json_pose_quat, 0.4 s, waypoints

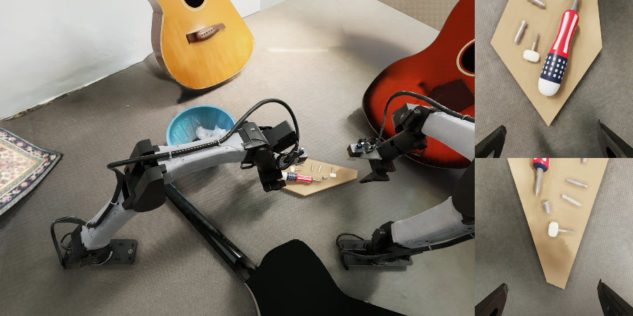R 252 -395 76, -1 38 -93, 100 3 0, 92. L 228 -115 70, 6 -36 -93, -98 -19 1, 92. Camera -83 3 731, 49 0 -87, 0 -100 0
{"right": {"position": [0.252, -0.395, 0.076], "rotation": [0.139, -0.684, -0.704, -0.134], "gripper": 0.092}, "left": {"position": [0.228, -0.115, 0.070], "rotation": [0.122, 0.760, -0.623, 0.141], "gripper": 0.092}}

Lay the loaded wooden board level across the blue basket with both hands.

{"right": {"position": [0.259, -0.398, 0.027], "rotation": [0.141, -0.684, -0.703, -0.133]}, "left": {"position": [0.234, -0.121, 0.024], "rotation": [0.121, 0.759, -0.624, 0.142]}}
